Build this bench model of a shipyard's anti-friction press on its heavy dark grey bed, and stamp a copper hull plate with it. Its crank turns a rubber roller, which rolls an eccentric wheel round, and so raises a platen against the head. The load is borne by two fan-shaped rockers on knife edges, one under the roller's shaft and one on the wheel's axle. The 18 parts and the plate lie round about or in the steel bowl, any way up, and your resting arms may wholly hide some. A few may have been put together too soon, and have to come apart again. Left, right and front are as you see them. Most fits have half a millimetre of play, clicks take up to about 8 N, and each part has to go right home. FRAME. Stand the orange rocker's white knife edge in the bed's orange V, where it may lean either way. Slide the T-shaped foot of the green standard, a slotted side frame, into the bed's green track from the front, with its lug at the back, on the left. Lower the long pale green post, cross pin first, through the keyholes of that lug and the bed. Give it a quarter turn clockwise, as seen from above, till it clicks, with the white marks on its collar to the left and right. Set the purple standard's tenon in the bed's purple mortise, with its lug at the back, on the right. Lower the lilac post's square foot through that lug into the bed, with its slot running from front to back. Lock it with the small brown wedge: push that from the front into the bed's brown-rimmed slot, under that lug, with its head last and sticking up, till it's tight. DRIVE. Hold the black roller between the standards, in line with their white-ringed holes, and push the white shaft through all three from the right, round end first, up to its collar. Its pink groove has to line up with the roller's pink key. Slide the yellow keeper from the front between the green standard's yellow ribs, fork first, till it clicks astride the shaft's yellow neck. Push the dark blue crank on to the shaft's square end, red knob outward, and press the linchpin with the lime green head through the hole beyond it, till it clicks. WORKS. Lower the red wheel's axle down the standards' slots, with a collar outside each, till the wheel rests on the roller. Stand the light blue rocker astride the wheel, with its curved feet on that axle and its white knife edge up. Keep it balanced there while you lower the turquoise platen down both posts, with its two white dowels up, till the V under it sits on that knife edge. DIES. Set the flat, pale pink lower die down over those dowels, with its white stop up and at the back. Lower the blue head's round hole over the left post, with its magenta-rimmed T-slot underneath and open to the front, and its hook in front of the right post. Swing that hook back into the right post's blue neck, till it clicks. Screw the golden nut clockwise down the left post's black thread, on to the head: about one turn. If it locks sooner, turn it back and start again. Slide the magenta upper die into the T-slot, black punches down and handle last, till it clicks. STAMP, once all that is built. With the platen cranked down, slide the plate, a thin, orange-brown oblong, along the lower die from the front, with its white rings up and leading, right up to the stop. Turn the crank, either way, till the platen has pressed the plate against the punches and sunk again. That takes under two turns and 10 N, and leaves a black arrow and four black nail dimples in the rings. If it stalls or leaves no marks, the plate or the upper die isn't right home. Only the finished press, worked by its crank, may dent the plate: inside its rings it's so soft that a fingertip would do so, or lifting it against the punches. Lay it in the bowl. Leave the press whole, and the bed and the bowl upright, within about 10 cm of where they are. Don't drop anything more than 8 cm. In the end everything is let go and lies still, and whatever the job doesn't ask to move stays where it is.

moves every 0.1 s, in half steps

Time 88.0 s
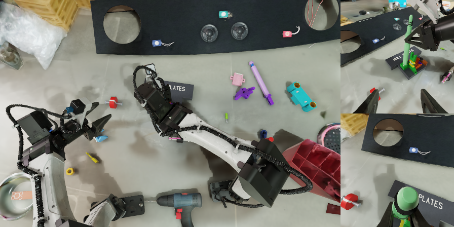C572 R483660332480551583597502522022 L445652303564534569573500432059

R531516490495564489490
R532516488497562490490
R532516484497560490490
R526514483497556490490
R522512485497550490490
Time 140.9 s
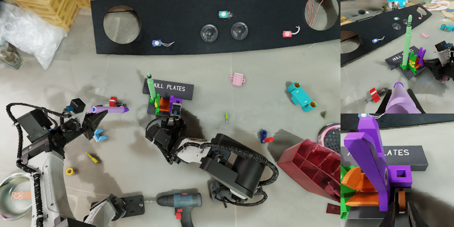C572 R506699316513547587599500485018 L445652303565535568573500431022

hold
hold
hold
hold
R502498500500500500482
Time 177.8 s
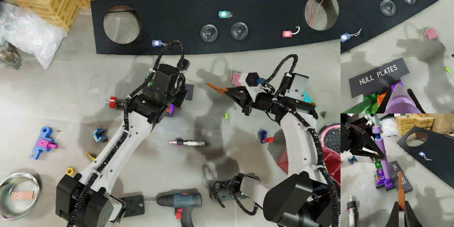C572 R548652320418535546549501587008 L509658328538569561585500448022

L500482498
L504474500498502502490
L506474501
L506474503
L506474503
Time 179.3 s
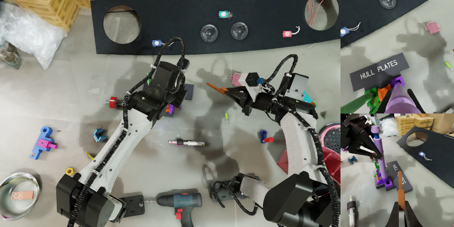C572 R548652320418535546549501587008 L508658327536574557585499448022

L505478511509500495490
L507478511509500495490
L507480511509500495490
L505480509508500497490
L505484509506500497490
L503484506506500497490
L503488506
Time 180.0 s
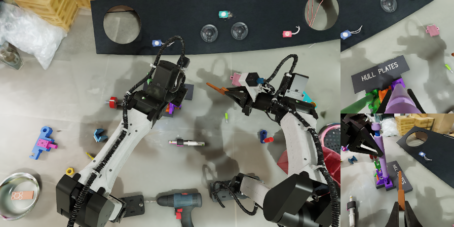C572 R548652320418535546549501587008 L508656328536572559585500448022

L502492502
L502494500
L500498498
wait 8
L500500496
L503502494
L503502494
L503504494
L503504494
L503504494
L501504494
L501504494
L501504494
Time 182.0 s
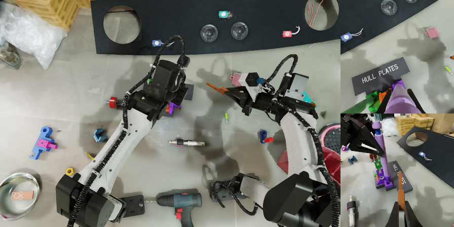C572 R548652320418535546549501587008 L509655329537571560585500448022

L501504494
L500502496
hold
hold
hold
L500500502
L500502502
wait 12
L498502500500502500490
hold
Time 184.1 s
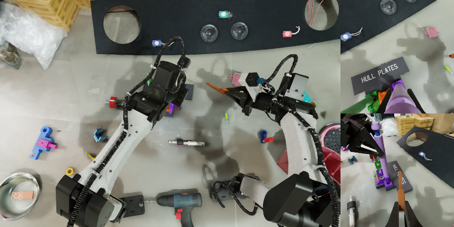C572 R548652320418535546549501587008 L509656328537571560585500448022

L498504500
hold
L500504500
L500504500
L500506498
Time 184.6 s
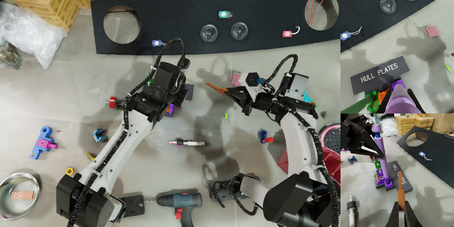C572 R548652320418535546549501587008 L509657328537571560585500448022

L500504498
L500504500
L500504500
L498506498
L498508496498502500490
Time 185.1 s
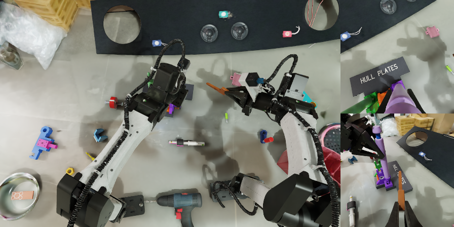C572 R548652320418535546549501587008 L509658328537570561585500448022

L499510494
L499512494
L499514492
L499516492
L499518492494502501490
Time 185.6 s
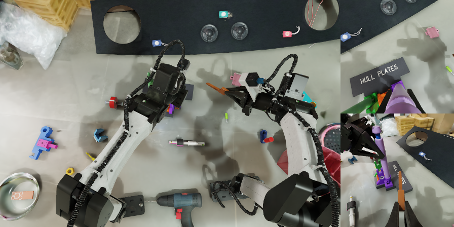C572 R548652320418535546549501587008 L509658328537570561585500448022

L499520492494502503490
L499522492494502503490
L499524492494502503490
L497526492492502503490
L497528492492502503490
L497528492492502503490
L497528490492502503490
L497528490492502503490
L497528492492502503490
L499528492492502503490
L499528492492502503490
L499528492492502503490
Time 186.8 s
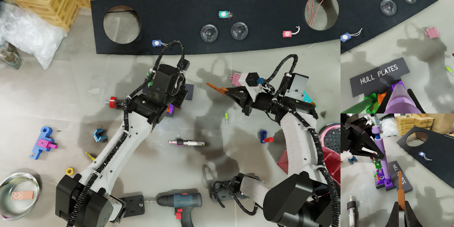C572 R548652320418535546549501587008 L509658328537569562585501448022

L499526492492502503490
L497526492492502503490
L497526492492502503490
L497526492492502503490
L499526492491500505490
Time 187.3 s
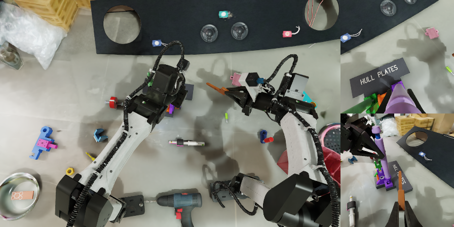C572 R548652320418535546549501587008 L509658328538569562585501447022

L499526492491500505490
L499526492489500505490
L497526492489500505490
L497524492491500505490
L497524492491500505490
L497518492491500505490
L497512494492500503490
L498502496492500503490
L500492496494500503490
L502484498
L500474498498500500490
L498474498
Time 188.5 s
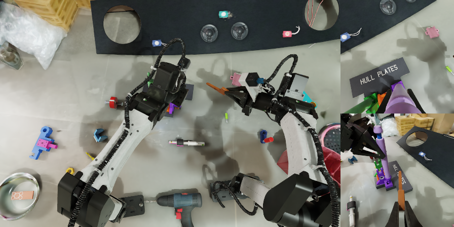C572 R548652320418535546549501587008 L509658329537570560585500447022

L498474496
L498474496
L498474496
L500476498
L502478500
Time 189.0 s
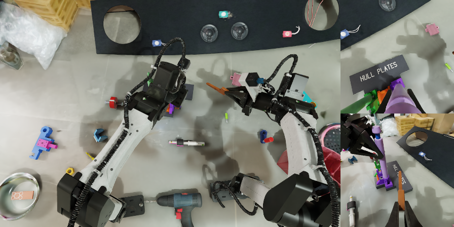C572 R548652320418535546549501587008 L509658328536573558585500447022

L502478504
L502478504506500497490
L503478506506500497490
L503480506506500497490
L503480506506500497490
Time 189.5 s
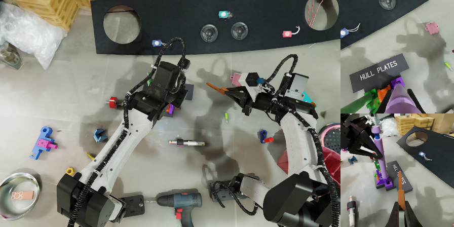C572 R548652320418535546549501587008 L508658327536573558585500447022

L503480506506500497490
L505480507506500497490
L503480506506500497490
L503480508506500497490
L503480508506500497490
